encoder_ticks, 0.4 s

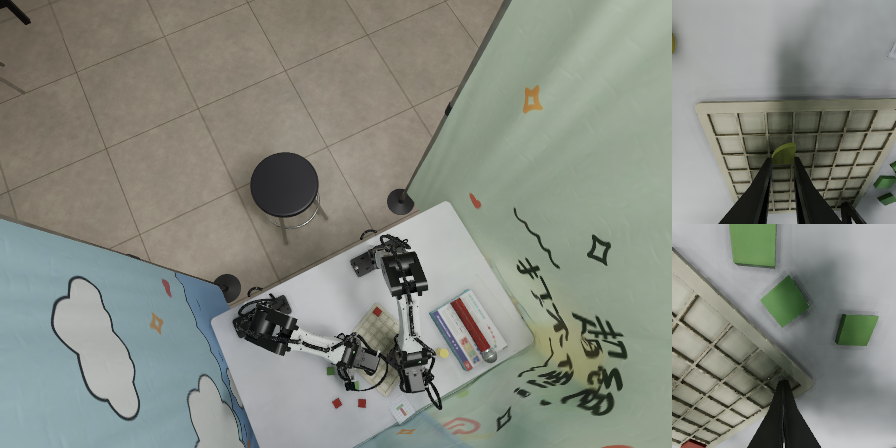R joints 43 102 62 -47 4 62, 234 -26 17, 7 -2 -100, -33 -94 0, 0. L joints -17 105 69 -52 0 -39, 319 130 35, 5 -2 -100, 37 -93 4, 23. Camera 133 -10 1358, -22 11 -97, 46 89 0
2542,3214,2749,1513,2092,2756,0,1855,3239,2837,1458,2052,1606,23

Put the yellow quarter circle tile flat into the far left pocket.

2542,3215,2741,1521,2093,2756,0,1878,3236,2901,1381,2047,1797,16
